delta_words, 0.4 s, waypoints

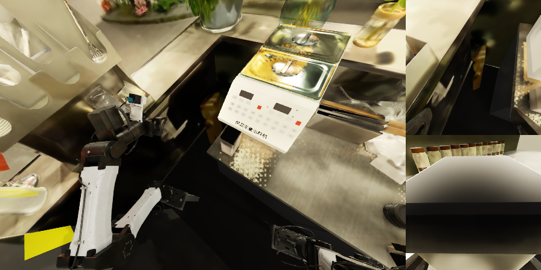R 590 615 -178, 97 23 13, 13 3 -99, 95. L -268 413 315, 26 53 81, 95 1 -32, 95. Camera 734, -14 88 46, 99 16 0

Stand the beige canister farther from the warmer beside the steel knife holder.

R right 6 up 12 near 3 tipnear 1 tipright 2
